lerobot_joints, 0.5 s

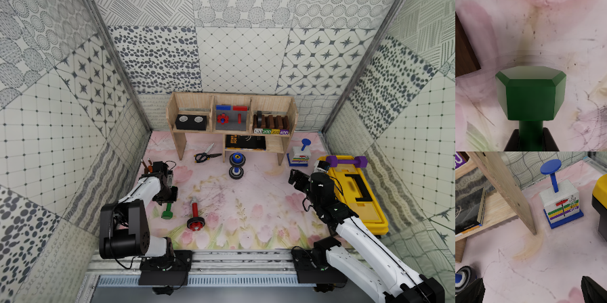R joints 17 44 28 -13 17 35, 295 -260 190, 88 -2 -48, -23 -90 -37, 91. L joints 7 80 43 -43 0 7, 251 335 44, 16 1 -99, 0 -100 -1, 20. Camera -122 72 881, 62 -1 -78, 0 -100 1
{"right_j1.pos": 17.4, "right_j2.pos": 44.2, "right_j3.pos": 27.9, "right_j4.pos": -13.1, "right_j5.pos": 17.0, "right_j6.pos": 35.0, "right_grip.pos": 100, "left_j1.pos": 6.9, "left_j2.pos": 80.4, "left_j3.pos": 43.2, "left_j4.pos": -42.7, "left_j5.pos": 0.3, "left_j6.pos": 6.6, "left_grip.pos": 22}

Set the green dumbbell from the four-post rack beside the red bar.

{"right_j1.pos": 17.4, "right_j2.pos": 44.2, "right_j3.pos": 27.9, "right_j4.pos": -13.1, "right_j5.pos": 17.0, "right_j6.pos": 35.0, "right_grip.pos": 100, "left_j1.pos": 7.1, "left_j2.pos": 82.5, "left_j3.pos": 40.6, "left_j4.pos": -38.6, "left_j5.pos": 0.3, "left_j6.pos": 6.8, "left_grip.pos": 0}
